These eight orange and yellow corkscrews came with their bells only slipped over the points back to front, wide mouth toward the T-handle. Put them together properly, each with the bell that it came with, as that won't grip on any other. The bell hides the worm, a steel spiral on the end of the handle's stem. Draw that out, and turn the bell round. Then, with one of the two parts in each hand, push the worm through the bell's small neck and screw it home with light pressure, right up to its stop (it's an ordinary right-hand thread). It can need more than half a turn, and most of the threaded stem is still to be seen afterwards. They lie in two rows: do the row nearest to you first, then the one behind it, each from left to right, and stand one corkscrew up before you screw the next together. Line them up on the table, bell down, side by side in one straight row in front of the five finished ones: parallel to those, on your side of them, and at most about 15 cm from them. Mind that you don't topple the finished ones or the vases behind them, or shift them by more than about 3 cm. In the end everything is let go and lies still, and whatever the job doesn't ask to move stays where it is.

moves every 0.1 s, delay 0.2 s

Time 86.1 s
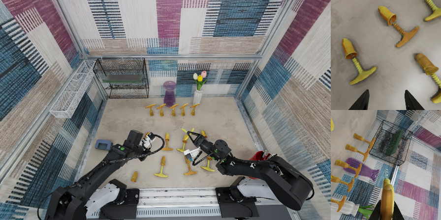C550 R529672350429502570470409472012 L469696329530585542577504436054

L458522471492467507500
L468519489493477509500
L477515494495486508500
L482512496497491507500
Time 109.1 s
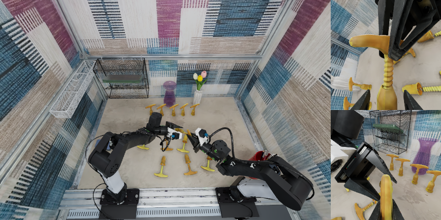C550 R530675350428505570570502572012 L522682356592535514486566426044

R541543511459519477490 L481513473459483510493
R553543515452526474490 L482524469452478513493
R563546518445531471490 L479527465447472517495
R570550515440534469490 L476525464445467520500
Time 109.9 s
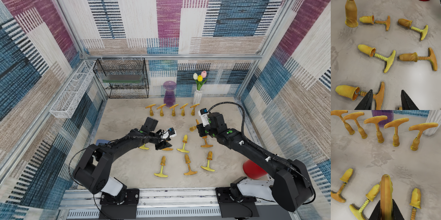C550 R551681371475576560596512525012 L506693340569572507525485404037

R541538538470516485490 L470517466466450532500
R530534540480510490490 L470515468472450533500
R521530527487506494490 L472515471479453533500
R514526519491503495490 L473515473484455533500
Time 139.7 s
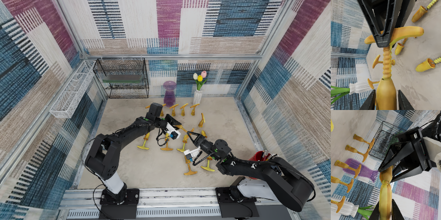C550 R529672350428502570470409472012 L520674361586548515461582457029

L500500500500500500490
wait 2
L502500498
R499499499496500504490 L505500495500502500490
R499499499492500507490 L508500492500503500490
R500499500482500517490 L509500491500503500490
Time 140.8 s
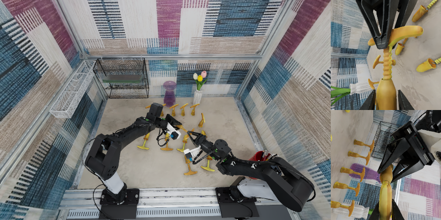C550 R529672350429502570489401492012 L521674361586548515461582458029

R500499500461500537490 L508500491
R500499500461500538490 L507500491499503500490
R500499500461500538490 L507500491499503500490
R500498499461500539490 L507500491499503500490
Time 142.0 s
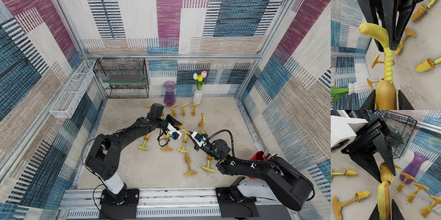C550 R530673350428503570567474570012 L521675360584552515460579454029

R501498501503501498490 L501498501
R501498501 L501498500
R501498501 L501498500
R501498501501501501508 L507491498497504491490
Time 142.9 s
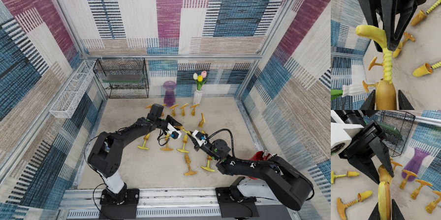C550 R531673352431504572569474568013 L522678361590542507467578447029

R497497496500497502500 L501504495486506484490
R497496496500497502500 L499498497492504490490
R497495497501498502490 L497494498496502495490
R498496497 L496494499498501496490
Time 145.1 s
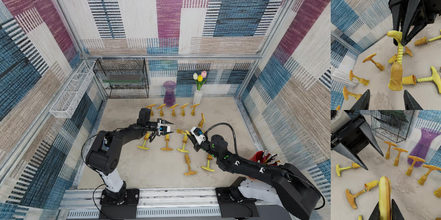C550 R531676354436529571572493569012 L510679360595528512496549413044

R550545514438539477490 L478473504463454473500
R551544511440541475490 L477469505464453466500
R548541513447538475490 L477470503467457459500
R545536516454534476490 L476469503470460455500
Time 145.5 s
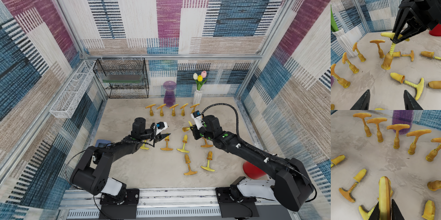C550 R538679367465570561591512539012 L503676356588525541540509409044

R538534529465527480490 L478471502476466455500
R530531541473520484490 L480472501481471457500
R526530539482513488490 L486478500487478466500
R522528534488509491490 L490484499492484474500
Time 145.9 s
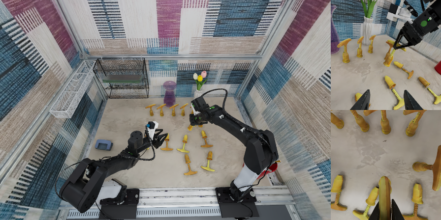C550 R544686383491591540599507509012 L498675353577514563563463431044

R520525516491505493490 L493483502498490483500
R516521509493503494490 L495483504501493489500
R514520500494502495490 L497484505503495494500
R514520496494502495490 L498487503504496496500
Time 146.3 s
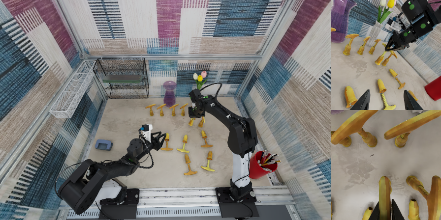C550 R546692394496593536600504502012 L496674352571508570561445444044

R514519494494502495490 L499488502505497497500
R515520493494502494490 L500488502505498498500
R515521492493502494490 L500491501504498499500
R515521491493502494490 L499495501
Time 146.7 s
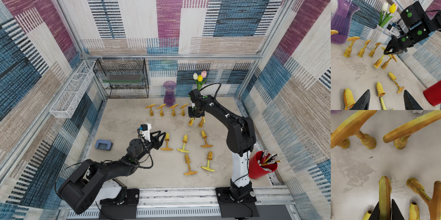C550 R546693395496593536600504502012 L495672352570505572561444444044

R515520491493502494490 L500497501
R515519491493502495490 L500497501
R515518492493502495490
R515518492493502495490
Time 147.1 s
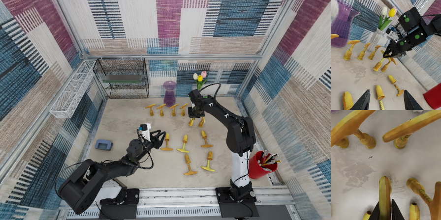C550 R546693395496593536600504502012 L495671353568503573561444445044

R513516492494501495490
R510511492495501496490
R505504494497500497490
R502500498
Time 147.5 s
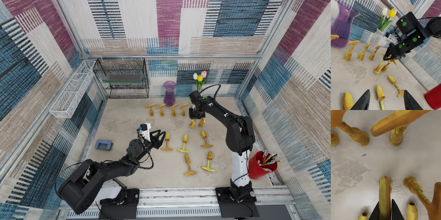C550 R550698394500595531600500500012 L495671353568503573562445444044

R502500498
R501499498
R501499499
R501499499500500499527
R501499499500500500527
R499499500500499500520
R497498503
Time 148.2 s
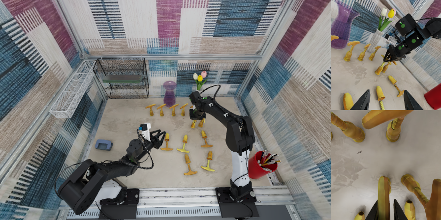C550 R551698392502596529600498499038 L495671353568503573562445444044

R497498503
R497498503
R500491496499500501500
R502483488496500499500
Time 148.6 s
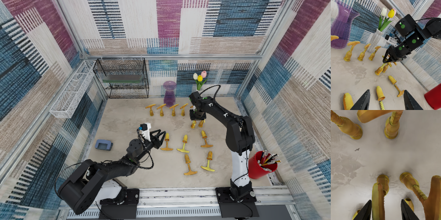C550 R551698392502596529600498499038 L495671353568503573562445444044

R500466488499500501500
R497451490503501502500
R496455472503501503500
R496459454503502503500
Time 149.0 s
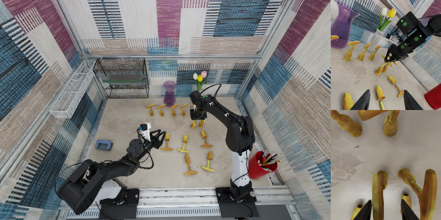C550 R551694391503596526600497500038 L495671353568503573562445444044

R491475435499500503500
R486492429496499502500
R483510428493499502500
R481520427491500502500
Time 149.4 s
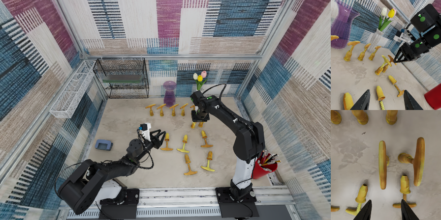C550 R549686375501596527600498502038 L495671353568503573562445444044

R479523424490500503500
R476522422490500504500
R475521422491500504500
R476521424491500504500
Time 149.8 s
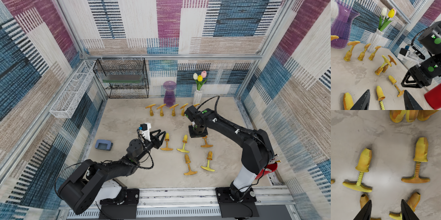C550 R543696350503599514600496507038 L495671353568503573562445444044

R480519432491500504500
R483517439492500503500
R489511454494501503500
R492507464496500502500
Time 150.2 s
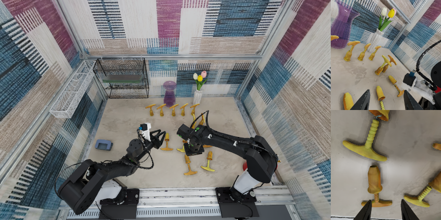C550 R537703330503600505599496513038 L495671353568503573562445444044

R496501479497502503500
R498498488499502503500
R500496493499502503500
R501496493
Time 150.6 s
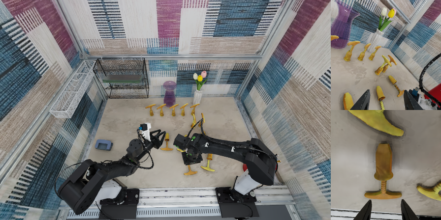C550 R534707320504600501599496516038 L495671353568503573562445444044

R501496493
R501496493
R501496494
R500498496
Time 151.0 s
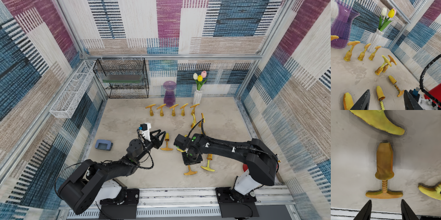C550 R534706320502600501599498514038 L495671353568503573562445444044

R501500497
R502501498
R502501499
hold
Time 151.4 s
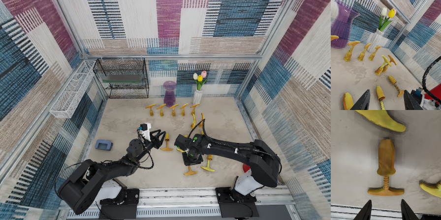C550 R534705319500600500599499514038 L495671353568503573562445444044

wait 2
R495517502501501501500
R489535505503502504500
R493542503502501502500
R496541502500501500500
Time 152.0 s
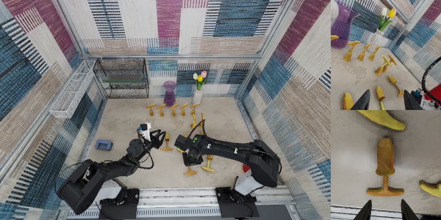C550 R534709318500600500599499513038 L495671353568503573562445444044

R495529503
R494523504
R496518503
R498516502500500500500
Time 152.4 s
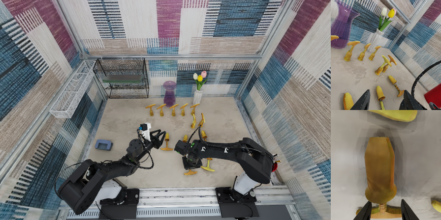C550 R535718317502600499599498513038 L495671353568503573562445444044

R499513501500500500463
R500513501500500499463
R503513500499500498484
R503513499499500498491
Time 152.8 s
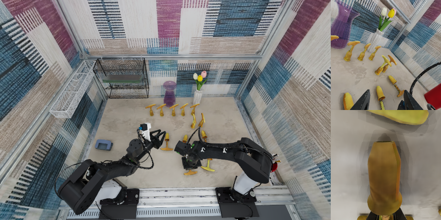C550 R534720318500600500599500513010 L495671353568503573562445444044

R503513499499500498491
R503513499499500498491
R504513499
R504513499
R504513499
R504513499
R506510492498502497491
R509507485498503496491
R510502475498503496491
R511496467498502496491
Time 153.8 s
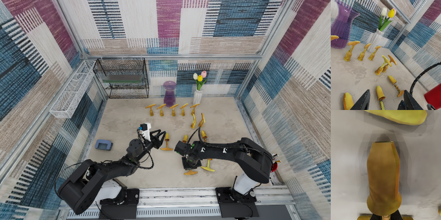C550 R534720317500600501599500512010 L495671353568503573562445444044

R515489465497501494491
R517482468497501494491
R509469483499503498491
R502460496501505501491
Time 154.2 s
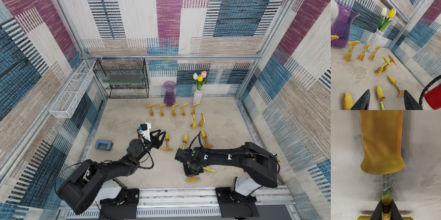C550 R537717307503600499599497513010 L495671353568503573562445444044

R487454519505512510491
R472450536509516518491
R468454553511524524491
R467458564512529527491
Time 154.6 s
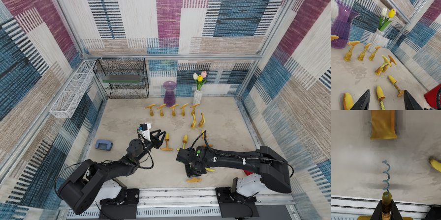C550 R534705308495600503600505506010 L495671353568503573562445444044

R464458575514533532491
R459453583516535536491
R456446589518536540491
R455440593519537543491
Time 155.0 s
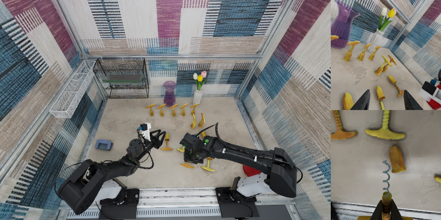C550 R528695327475595519593529477010 L495671353568503573562445444044

R458441590519534542491
R461443587519532540491
R462451573516526534491
R463456562515521530491
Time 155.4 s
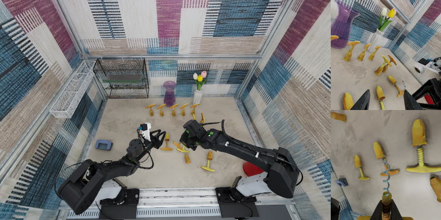C550 R519683349456578544565562455010 L495671353568503573562445444044

R466464543512514523491
R469471529510508518491
R475476518509504512491
R478479512508502509491
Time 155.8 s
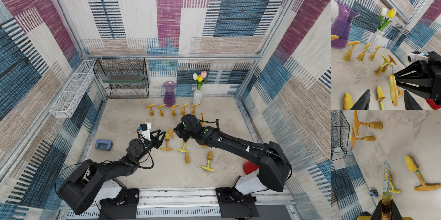C550 R511678361450566556544576451010 L495671353568503573562445444044

R483480511507501507491
R488481513507502506491
R490483514507502506491
R491483514506502505491
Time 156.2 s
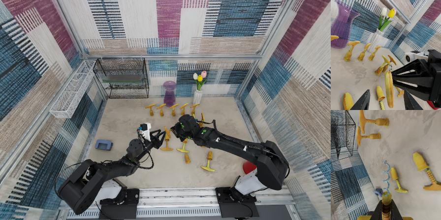C550 R508677360447563557542578452010 L495671353568503573562445444044

R491484513506502505491
R491485513506502505491
R493487511505502504491
R495490508504501503491
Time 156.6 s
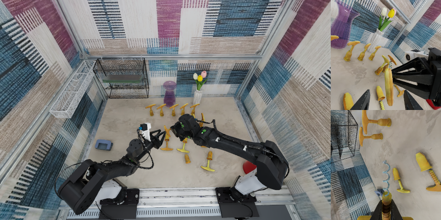C550 R507675362447561559540579454010 L495671353568503573562445444044

R497493505503501502491
R499497502
hold
R500502499
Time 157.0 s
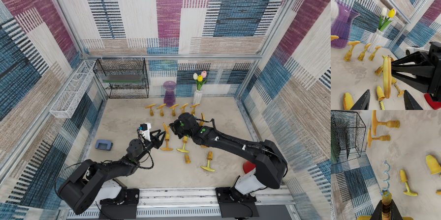C550 R506673364446557562536582457010 L495671353568503573562445444044

R500503499
R501503499
R500503499
R500502499
R501502499
R501502499
R500502499
R500502499
R501502499
R501502499
R500502499
R501502499
R501502499
R497502495499498499491
R494502491499497499491
R488501485499495499491
R485501481499494500491
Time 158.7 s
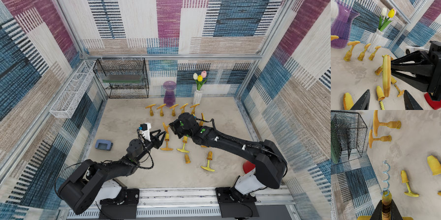C550 R505673363446557562537582457010 L495671353568503573562445444044

R486500482500494500491
R488500485500495500491
R493500491500497500491 L500500500500500500460
R497500496 L500500500500501500460
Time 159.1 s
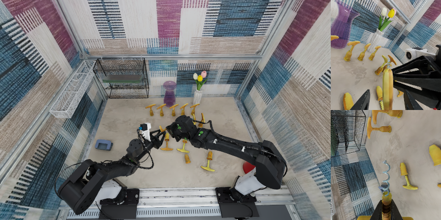C550 R500673358442557558540582459010 L495671353568503573562445444044

L500500500500501500477
L498501501500499500489
L499502501500499500489
L499501500500500500489
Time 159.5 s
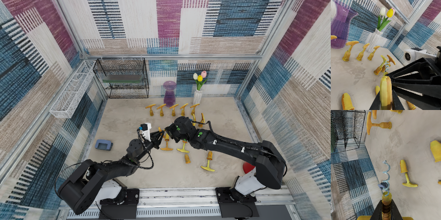C550 R500673357441557558540582459010 L496671352569503572561445443012

R500500499500499500527
R500500499500499500527
R500500499500499500520
hold
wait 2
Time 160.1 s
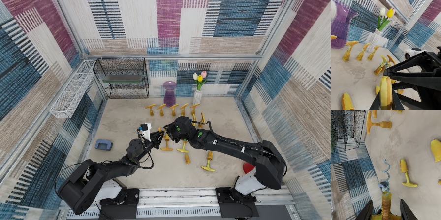C550 R499673357441557557540582459035 L496671352569502572561445443012

R516499488500499494500 L499502500
R532497476500498488500 L499502500
R543508468503494478500 L499502500
R546517467506490470500
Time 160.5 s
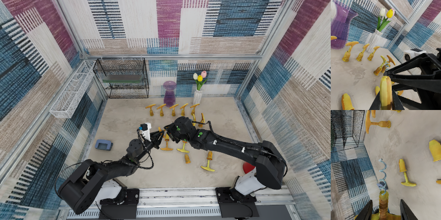C550 R501674355442559556543581460035 L495671352569502572561445443012

R549541466507484459519 L500501499489500488490
R552558465506480450519 L501501499478501476490
R555564463507476445510 L501501499463501460490
R555561462508473445500 L501501499453501448490
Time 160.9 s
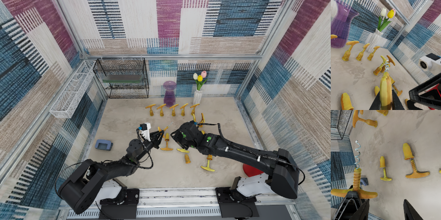C550 R514681343455573551572564472054 L495671353569502572557436448012

R552556465507473450500 L501501499445501440490
R548553469505475454500 L500502499441502436490
R538542478504481464500 L500502499447502441490
R530532483502486472500 L500502499453501448490
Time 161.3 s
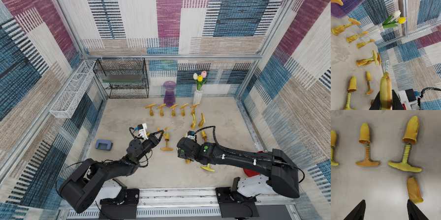C550 R526699330480587545597523500054 L495671353569502572513401490012

R521517492502493482500 L501501498468501465490
R514507498503497489500 L501498499481501478490
R511503501503500493500 L501498499490501488490
R511502502502500494500 L501498499495501494490
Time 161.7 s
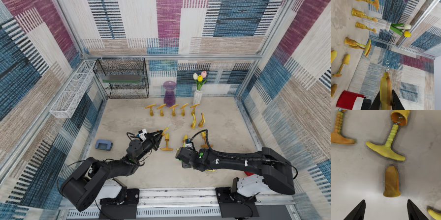C550 R531706325491590543599504513054 L495673353569502572475407527012

R510502501502501495500 L501498499498501497490
R510502501501501495500 L501499499
R509502501501501496500 L501499499
R506501501501501497500
